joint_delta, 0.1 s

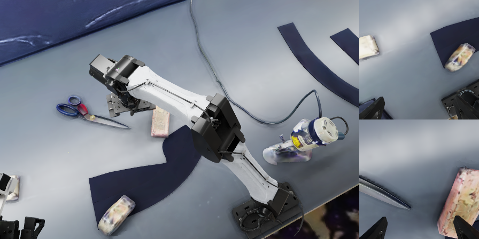R joints 30 137 130 -74 3 42, 435 16 82, 14 4 -99, -20 -98 -6, 90. L joints 38 79 84 -88 16 67, 215 338 223, 25 -16 -95, -50 -87 1, 94. Camera 66 25 801, 35 -16 -92, -42 -91 0

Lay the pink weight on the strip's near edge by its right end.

R470448466449496551501 L500500500500500500501
